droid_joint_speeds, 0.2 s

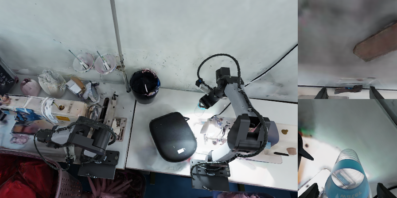R joints 1 91 75 -64 -11 -45, 320 -248 141, 17 20 -97, 73 -68 -1, 75. L joints 83 66 25 -43 18 -108, 72 438 14, 32 5 -95, -16 99 -1, 54. Camera -179 30 946, 51 3 -86, 10 -100 2

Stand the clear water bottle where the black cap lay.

[0.00, 0.00, 0.00, 0.00, 0.00, 0.00, 0.25, -0.02, 0.01, -0.05, 0.08, 0.01, -0.04, 0.47]
